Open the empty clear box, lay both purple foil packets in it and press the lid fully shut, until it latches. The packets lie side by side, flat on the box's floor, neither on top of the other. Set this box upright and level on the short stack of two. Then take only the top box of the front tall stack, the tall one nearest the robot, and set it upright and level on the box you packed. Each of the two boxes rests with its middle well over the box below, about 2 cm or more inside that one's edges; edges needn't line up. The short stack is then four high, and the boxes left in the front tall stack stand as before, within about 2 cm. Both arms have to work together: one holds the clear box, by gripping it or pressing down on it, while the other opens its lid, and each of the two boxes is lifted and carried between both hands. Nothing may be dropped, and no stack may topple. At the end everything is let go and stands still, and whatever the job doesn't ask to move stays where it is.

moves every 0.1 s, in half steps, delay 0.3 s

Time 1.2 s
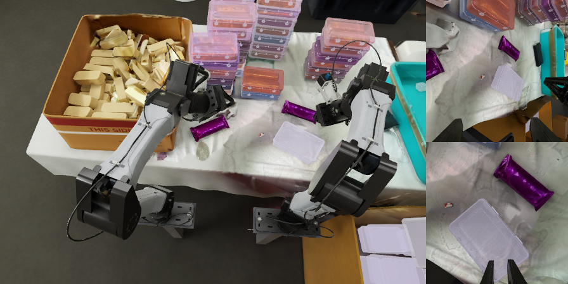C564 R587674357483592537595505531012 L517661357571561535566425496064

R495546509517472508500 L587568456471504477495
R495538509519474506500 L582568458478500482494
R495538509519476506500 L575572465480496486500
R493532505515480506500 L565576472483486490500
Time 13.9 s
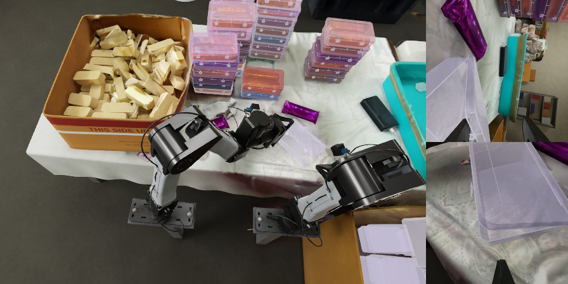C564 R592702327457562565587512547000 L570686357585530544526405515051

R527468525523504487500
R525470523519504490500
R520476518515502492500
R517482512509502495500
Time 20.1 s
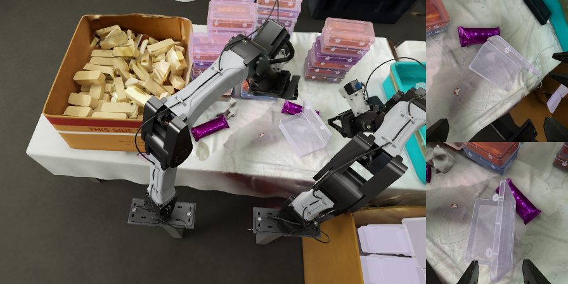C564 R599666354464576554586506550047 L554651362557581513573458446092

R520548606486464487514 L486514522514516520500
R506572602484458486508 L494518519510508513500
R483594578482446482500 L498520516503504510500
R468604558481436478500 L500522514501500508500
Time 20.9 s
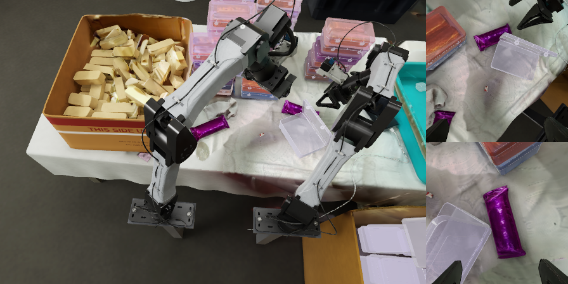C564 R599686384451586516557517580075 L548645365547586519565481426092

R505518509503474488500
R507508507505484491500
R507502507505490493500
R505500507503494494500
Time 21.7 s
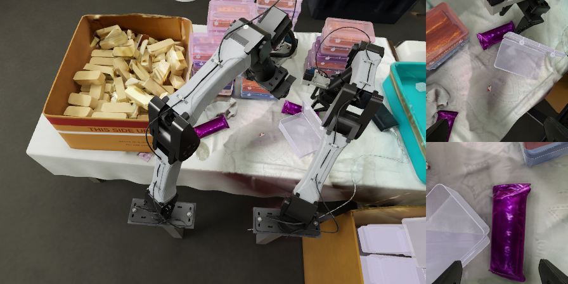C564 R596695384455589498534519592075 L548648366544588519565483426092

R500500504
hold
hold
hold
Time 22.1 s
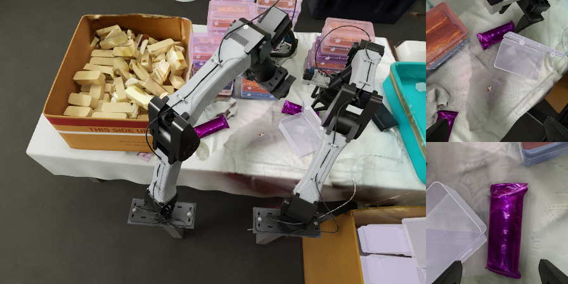C564 R596695385457590499533517593075 L548648366544588519565483426092

R507482493500516498500
R515462486502530496500
R520424463502552496490
R524378447505570493490
R524350429509578491488
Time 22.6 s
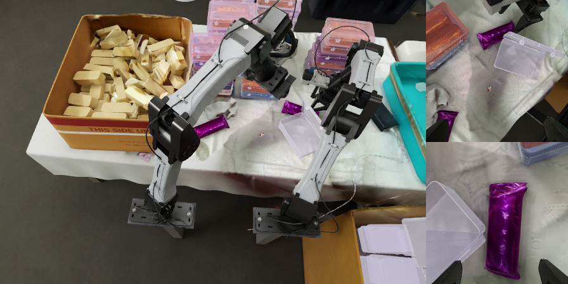C564 R596696386458591500535516592075 L548648366544588519565483426092

R514352416511578493493
R489388401507564495490
R469420391506554497493
R454450384506540497490
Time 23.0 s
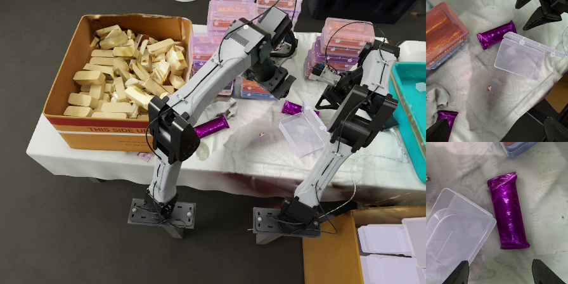C564 R599682378465593514560511579061 L548648366544588519565483426092

R448464381509530493492
R444484384513524492490
R443498386515520490493
R443526394512524497489
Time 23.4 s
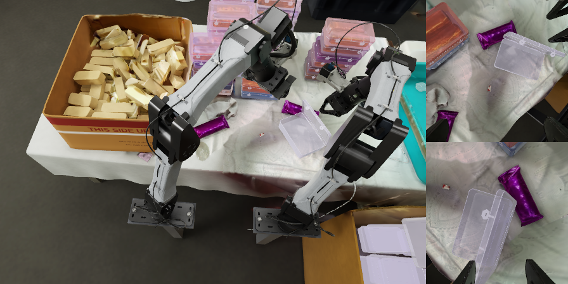C564 R594670363473593526577504564048 L548648366544588519565483426092

R444546402510530503492
R455580427506540515495
R462604450501548524500
R469612479501538526500
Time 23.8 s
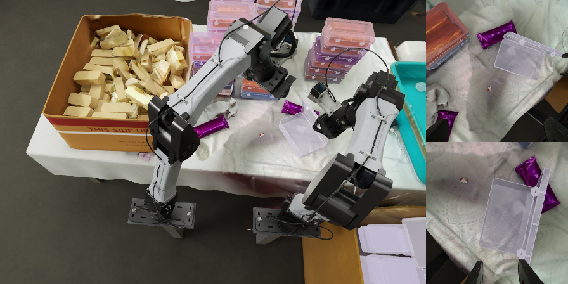C564 R584671346481591537582494557034 L548648366544588519565483426092

R473606497505524524500
R477576507506514517500
R476558503504508516500
R478536499502504514500
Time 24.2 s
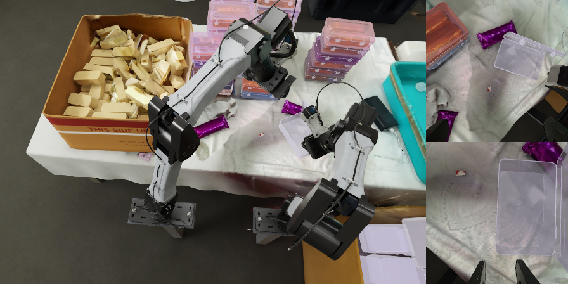C564 R581687341485588544591495542031 L548648366544588519565483426092

R479520492499504512500
R481510490499502510500
R483508492501502508500
R485508492501502508500
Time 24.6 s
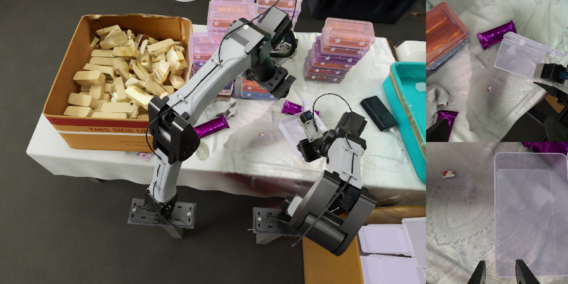C564 R580695343484587547592497538031 L548648366544588519565483426092

R485508490501502508500
R487504493501502506500
R494498497
R498496498
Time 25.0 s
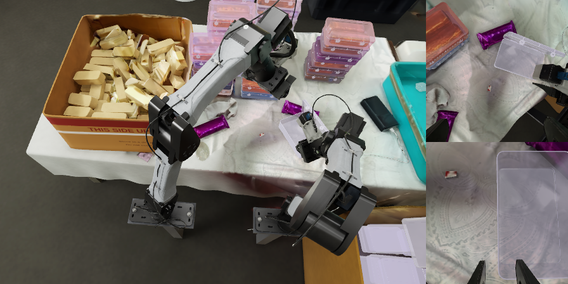C564 R579697342482587547593499538031 L548648366544588519565483426092

hold
hold
hold
hold
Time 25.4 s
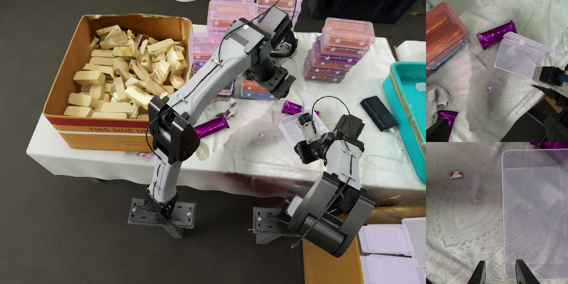C564 R578697342481586547593500537031 L548648366544588519565483426092

R501514508500500496500
R500528518501498494500
R498538520499498494495
R498548514494500497495
R497546510492502497494
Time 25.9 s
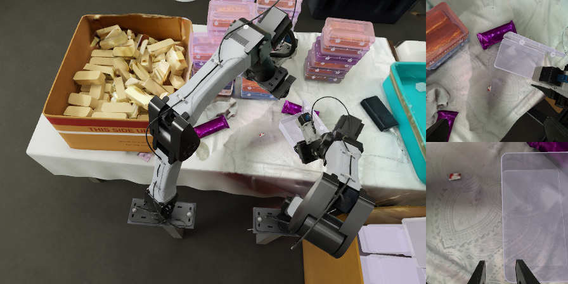C564 R578697343481585550593498538031 L548648366544588519565483426092

R499542508492504499500
R500530502492504499493
R504520496492504499493
R504514496494504497493
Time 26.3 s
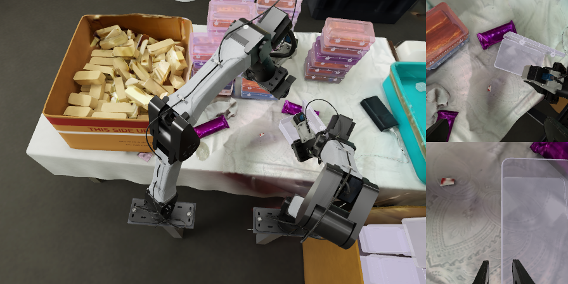C564 R577702347482584551592496540024 L548648366544588519565483426092

R506512497494502497494
R506512497494502497500
R506510497494502497500
R506506499
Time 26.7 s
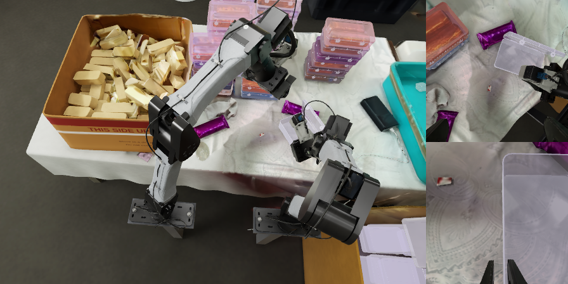C564 R576704348482585550592497539014 L548648366544588519565483426092

R504502500
hold
R502498502500500500495
R500498502502500500495
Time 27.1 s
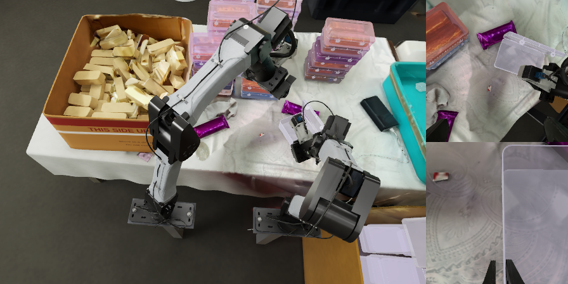C564 R577705347483586548592497538012 L548648366544588519565483426092

R500498502502500500495
hold
hold
hold
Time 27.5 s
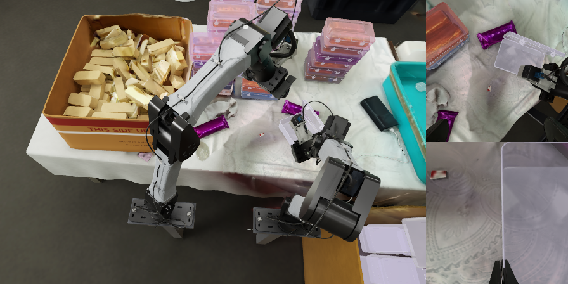C564 R577706347483586548592497538003 L548648366544588519565483426092

hold
R500498502502500500506
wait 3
R499498494500488500500 L500520496502498500500
R496498486500476500500 L499542492504498500500
R494498481500462502500 L494564481506498501500
R495498478502454500500 L488560469508498499500
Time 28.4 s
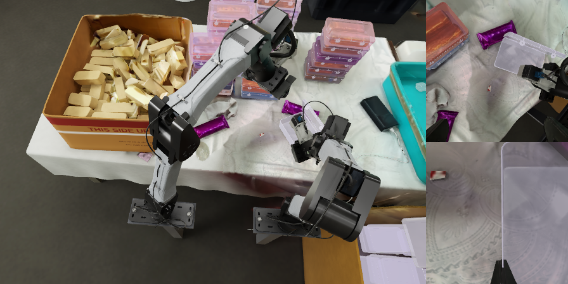C564 R577706347484586548592497538002 L549648367545587519565483426092

R498496482504450500500 L486552465513496494500
R498498480506448497500 L488550463515496490500
R500498482506446497500 L488556463517496490500
R500496480508446497500 L486564463517494488500
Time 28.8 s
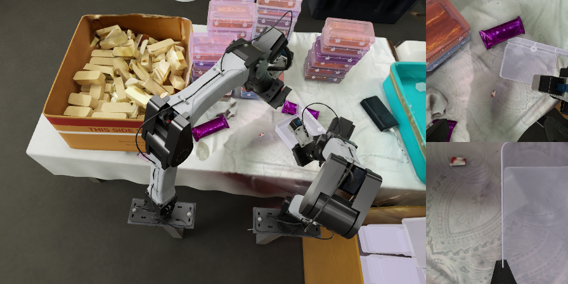C564 R576706343475587543586499552002 L549661367545586523566485426092

R500496482508446497500 L486566463517492486500
R498496482508446497500 L484566466514492484500
R498498482508448499500 L484560468514488482500
R500498482508448499500 L485556472512486481500
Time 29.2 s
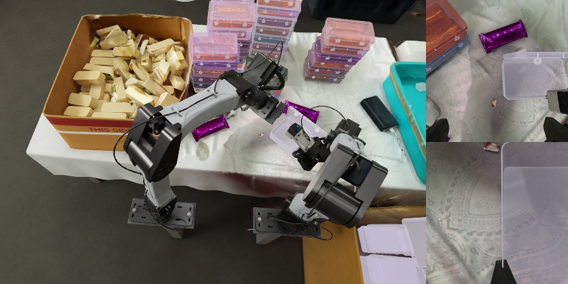C564 R575706339465586536571500571002 L549671364551579534566489426092

R502498486508456499500 L485548476509482477500
R503498490508464499500 L488544481505480473500
R504498496506476499500 L488534487501476470500
R506498499504486500500 L491528489494474468500
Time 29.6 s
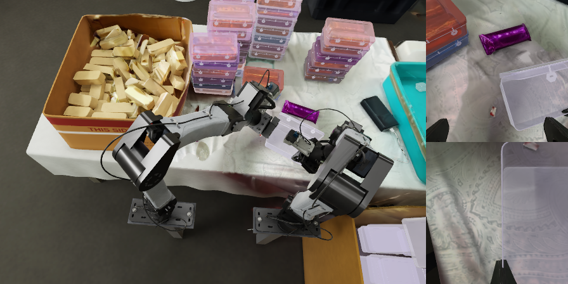C564 R574706335457586526551500586002 L549682362558568544568488428092

R506498501502492500500 L493524491491476473500
R508498501 L493528489490480479500
R508498503 L492530487489486489500
R508498503 L490530485490492497500
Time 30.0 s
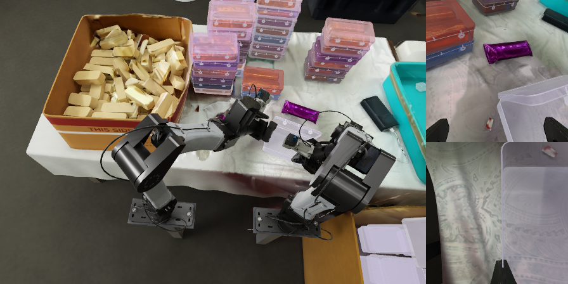C564 R574706333454586523541497591002 L549685363564554554573478435092

R506498503 L492522485492496501500
R504498502 L492520485
L494518485
L494518485
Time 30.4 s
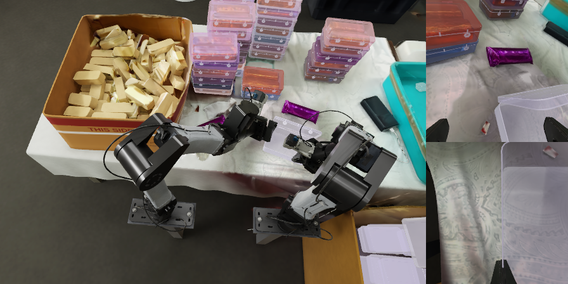C564 R574706334453586522539497592002 L549686363564551557575471441092

L494516487
L495510493
L498502496
hold
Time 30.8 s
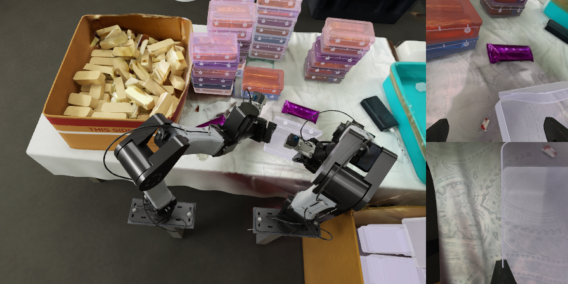C564 R575705334454586522539497592002 L549688362564552557576471442092

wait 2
L500496500
L500496500
L500496500
L500494500
L500496500
L502494500
L508496515
L515496528
L523496542
L528496551
L527492555
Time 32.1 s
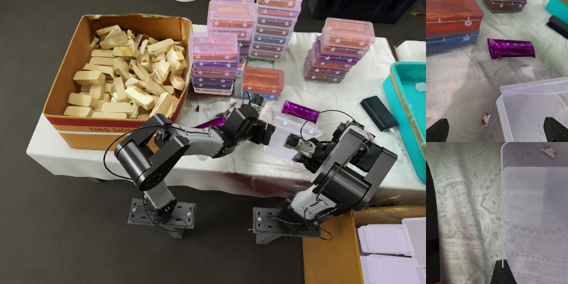C564 R575705334454586522539497592002 L548689361563553556576471442092

L528492551
L528492547
L527494545
L525500543
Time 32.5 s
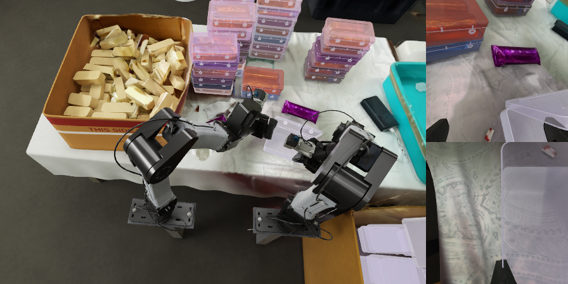C564 R575705334454586522539497592002 L551689368562553558578471444092

L523502544
L521506540
L520506538
L515504526
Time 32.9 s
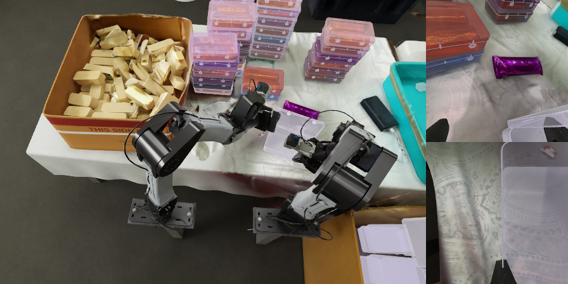C564 R575705334454586522539497592002 L554689373562552558577470444092

L512502519
R500500500500500500514 L495496493
R500500500500500500510 L478492470
R500500500500500500517 L455490441498498504500
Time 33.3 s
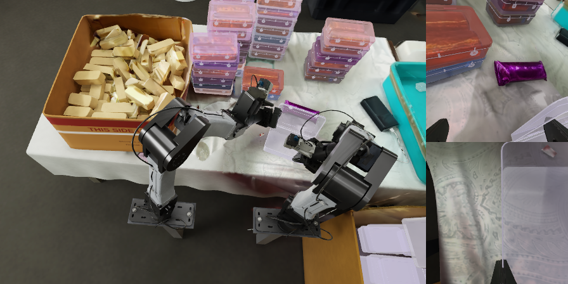C564 R575705334454586522539497592002 L555689377562553558577470444092

R500500500500500500511 L441482424498490504500
R498478496500500500507 L427480406497480506500
R497454494 L411488395495470509500
R502434500 L403492390499468508500
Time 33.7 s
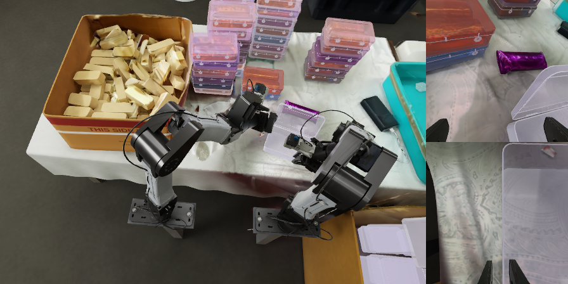C564 R575705334454586522539497592021 L550690371561555557578471444092

R507422507507502495500 L401490395502468504500
R511406527506502495511 L404494404506472497500
R515392545502504496511 L410496414507476493500
R525382574505506491515 L419500427509482491500
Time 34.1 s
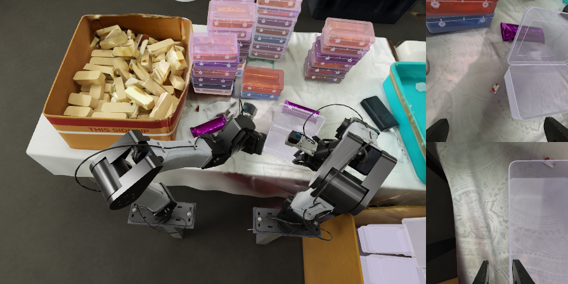C564 R573698332451585519539501592024 L537688349553560560584475451092

R524384588507506491511 L430502436509488487500
R528406605506512495515 L447502456507490487500
R532424617504518498510 L458502471505490491500
R535454633500526504514 L475502491504490496500
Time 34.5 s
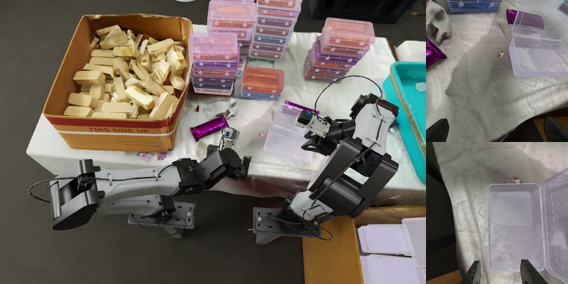C564 R577679340454586523541498591043 L523688331552557564585474454092

R536474639497530508510 L484502502504492500500
R534516639493526509515 L489506507502492502500
R532546635491518505511 L491506505500496504500
R521588610489496495506 L492506503
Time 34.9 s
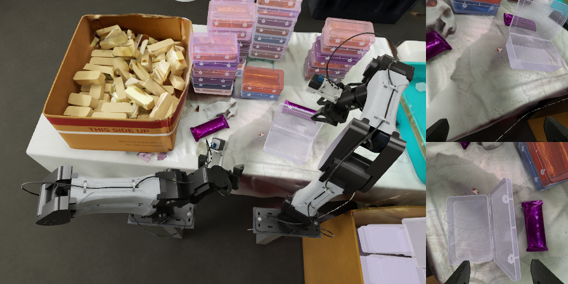C564 R585666361459586530548492587062 L518687325555551566583469454092

R514616585490478483500 L494506503
R506620548486474482500 L496504502
R501612522484474484500 L496504502
R501584508488480487500 L498504502
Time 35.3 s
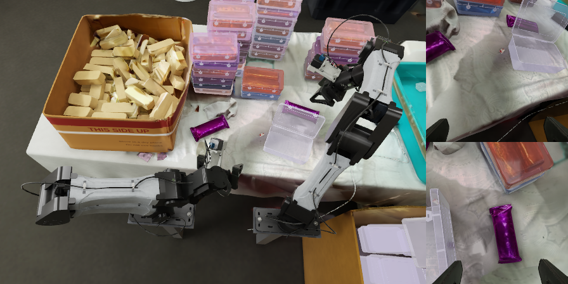C564 R591675383459587529554497584075 L517687325554551567584469455092

R501562506493482489500
R498538502497486490500
R496524502497490492500
R494516501499492494500
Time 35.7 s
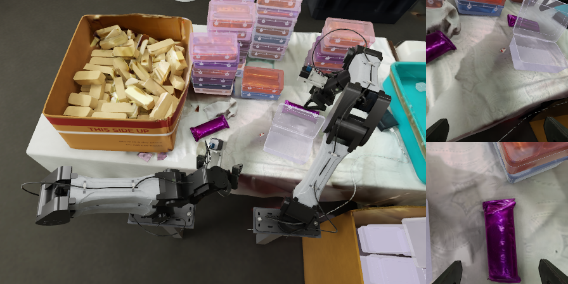C564 R591691386461590518545502589075 L517688325554551567584470455092

R492516501498494496500
R492516501498494496500
R492514499498494496500
R494514499498494496500
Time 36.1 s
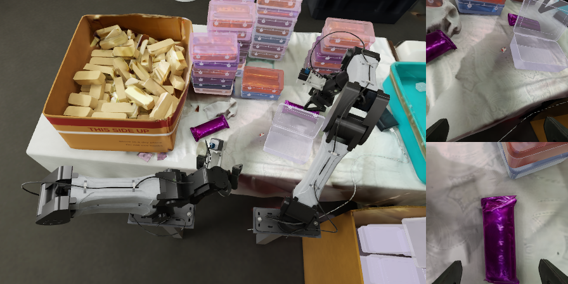C564 R592693387462591517543501590075 L517688325553551567585471455092

R496514496
R500512496
R497508494
R497504494
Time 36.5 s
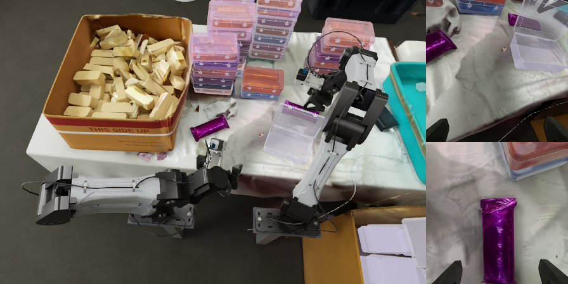C564 R591694387464592516541500591075 L517688325553552567585471456092

hold
hold
hold
hold
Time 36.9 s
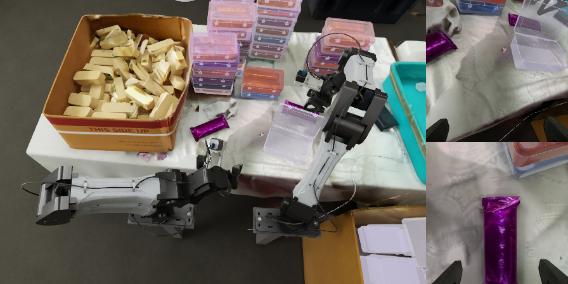C564 R591695387464592515540501592075 L517688325553552567585471456092

R498520500
R498540502
R498550498
R498550496
R498546496496498502494
R500542496498498502494
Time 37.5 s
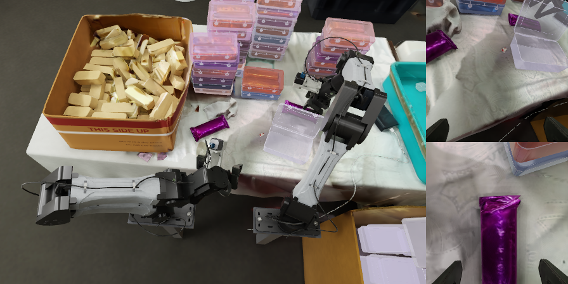C564 R591699387464592516540500592075 L517688325553552567585471456092

R500526498498500502490
R498512498498500502493
hold
hold
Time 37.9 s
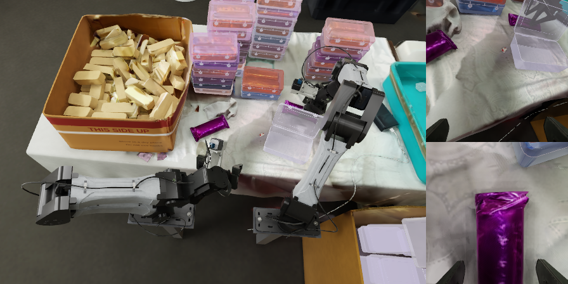C564 R591707387464592515540501592068 L517688325553552567585471456092

hold
hold
R500500500500500500492
R500500500500500500492
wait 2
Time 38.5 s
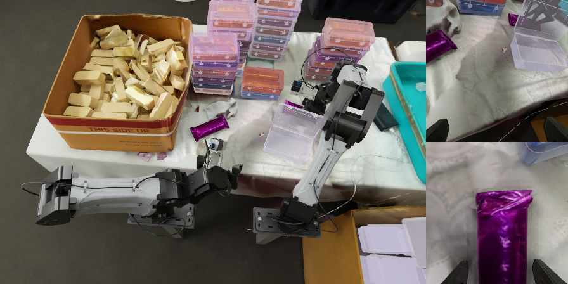C564 R591707386464592514539501592062 L517688325553552567585471456092

hold
hold
R500500500500500500477
R500500500500500500477
R500500500500500500489
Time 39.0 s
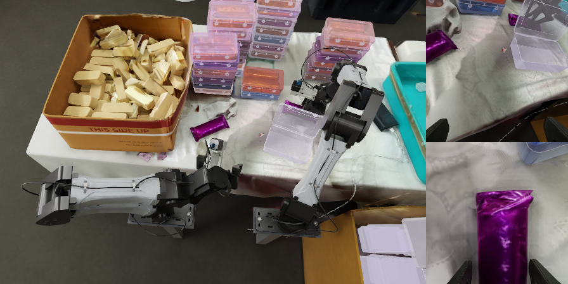C564 R591708386464592514539501592056 L517688325553552567585471456092

R500500500500500500492
R500500500500500500492
R500500500500500500492
hold
